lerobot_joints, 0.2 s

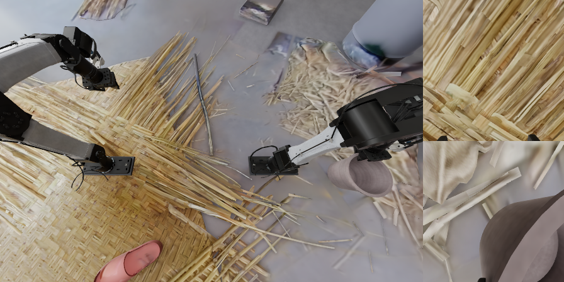R joints -79 95 60 -40 14 6, 23 -703 161, -20 -29 -94, -98 -1 21, 16. L joints -2 90 70 -57 -3 -14, 327 363 222, 24 6 -97, 20 -98 -1, 59. Camera -128 -91 746, 36 0 -93, 0 -100 0
{"right_j1.pos": -79.0, "right_j2.pos": 94.8, "right_j3.pos": 59.7, "right_j4.pos": -40.4, "right_j5.pos": 14.4, "right_j6.pos": 6.4, "right_grip.pos": 17, "left_j1.pos": -1.8, "left_j2.pos": 89.9, "left_j3.pos": 70.0, "left_j4.pos": -56.8, "left_j5.pos": -3.5, "left_j6.pos": -13.6, "left_grip.pos": 63}

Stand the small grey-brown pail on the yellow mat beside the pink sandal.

{"right_j1.pos": -78.8, "right_j2.pos": 93.9, "right_j3.pos": 60.4, "right_j4.pos": -40.0, "right_j5.pos": 16.8, "right_j6.pos": 6.8, "right_grip.pos": 0, "left_j1.pos": -1.8, "left_j2.pos": 89.9, "left_j3.pos": 70.0, "left_j4.pos": -56.8, "left_j5.pos": -3.5, "left_j6.pos": -13.6, "left_grip.pos": 63}
